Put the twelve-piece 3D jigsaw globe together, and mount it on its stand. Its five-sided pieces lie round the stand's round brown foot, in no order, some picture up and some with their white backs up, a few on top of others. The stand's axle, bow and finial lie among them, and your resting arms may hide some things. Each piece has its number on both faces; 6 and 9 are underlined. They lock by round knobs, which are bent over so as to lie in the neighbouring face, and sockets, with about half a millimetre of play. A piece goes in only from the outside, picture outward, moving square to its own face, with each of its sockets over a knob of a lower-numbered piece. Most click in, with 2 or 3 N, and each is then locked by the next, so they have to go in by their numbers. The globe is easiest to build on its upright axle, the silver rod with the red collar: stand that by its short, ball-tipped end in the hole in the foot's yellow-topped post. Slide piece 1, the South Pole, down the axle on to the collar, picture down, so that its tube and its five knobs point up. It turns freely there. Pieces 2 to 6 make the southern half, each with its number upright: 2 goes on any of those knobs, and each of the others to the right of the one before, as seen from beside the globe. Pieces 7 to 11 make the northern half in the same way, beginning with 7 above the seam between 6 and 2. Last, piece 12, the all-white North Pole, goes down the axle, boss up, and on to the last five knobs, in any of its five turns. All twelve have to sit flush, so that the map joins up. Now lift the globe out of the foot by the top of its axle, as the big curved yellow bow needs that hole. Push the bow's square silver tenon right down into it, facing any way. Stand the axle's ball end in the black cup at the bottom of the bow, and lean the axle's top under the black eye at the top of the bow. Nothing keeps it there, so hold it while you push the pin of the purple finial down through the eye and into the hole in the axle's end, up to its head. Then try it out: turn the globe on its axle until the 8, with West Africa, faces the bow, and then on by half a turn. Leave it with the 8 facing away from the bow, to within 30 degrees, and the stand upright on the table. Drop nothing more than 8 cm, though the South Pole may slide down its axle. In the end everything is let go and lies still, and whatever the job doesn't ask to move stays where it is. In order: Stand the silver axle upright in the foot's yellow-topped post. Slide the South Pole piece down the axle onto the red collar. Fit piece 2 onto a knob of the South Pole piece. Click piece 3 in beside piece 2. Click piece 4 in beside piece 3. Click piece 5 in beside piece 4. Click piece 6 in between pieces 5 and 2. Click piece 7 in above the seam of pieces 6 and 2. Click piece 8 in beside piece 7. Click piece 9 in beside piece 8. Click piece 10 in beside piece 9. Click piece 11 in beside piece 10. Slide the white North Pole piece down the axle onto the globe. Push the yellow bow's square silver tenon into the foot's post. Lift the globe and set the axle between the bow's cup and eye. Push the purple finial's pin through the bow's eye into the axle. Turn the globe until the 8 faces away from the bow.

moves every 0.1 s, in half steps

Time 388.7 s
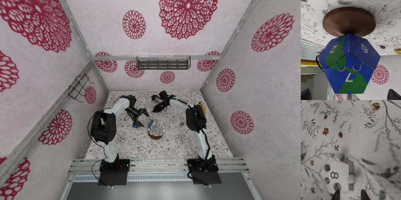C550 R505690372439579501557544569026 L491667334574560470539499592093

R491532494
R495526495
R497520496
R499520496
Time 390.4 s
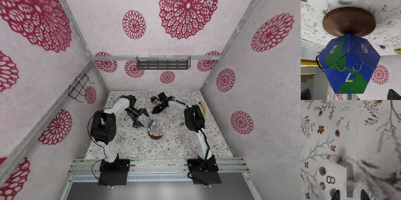C550 R504695371440580500558544568026 L491667334574560470539499592093

R494512499
R490514500
R488516500
R488516500
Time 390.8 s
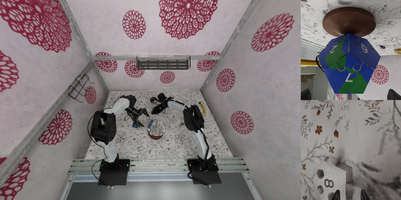C550 R503697371440580500558544568026 L491667334574560470539499592093

R490510500
R494504501
R496498503
R496498503
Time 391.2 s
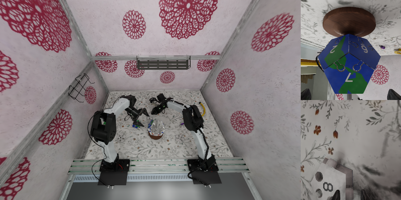C550 R502698371440580500558544568026 L491667334574560470539499592093

hold
hold
R498498500500498502475
R498498502500498502475
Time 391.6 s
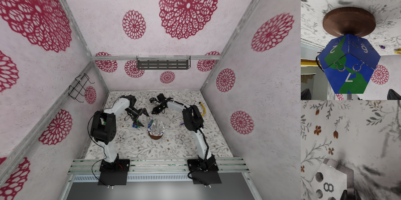C550 R502698371440580500558544568008 L491667334574560470539499592093

R498498500500498502492
R498498502500500502493
R498498502500500502493
R498498502500500502493
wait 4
L498480490512508500500
L497458482526516499500
L495440472538524499500
